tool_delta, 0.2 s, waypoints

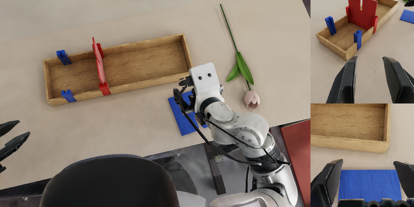R 82 623 228, -29 69 66, 93 5 35, 66. L -282 562 111, 64 38 67, 73 -2 -68, 31. Camera 682, 0 96 29, 100 0 0

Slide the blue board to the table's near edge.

R490503516495492499499 L503495495502499501501
